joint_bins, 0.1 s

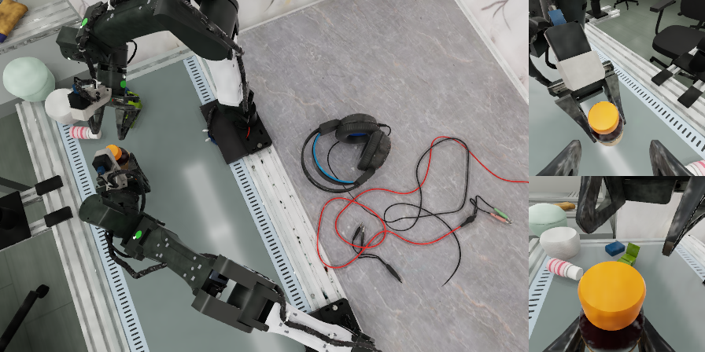R joints 130 153 121 9 44 14, -322 297 86, 14 95 -29, 99 -13 4, 47. L joints 143 92 61 -58 -61 -84, -310 343 157, -51 -71 -49, -79 61 -7, 61. Camera -106 -60 876, 10 23 -97, 91 -41 0

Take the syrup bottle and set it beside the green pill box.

125 127 124 135 116 122 88 129 120 130 135 142 155 165
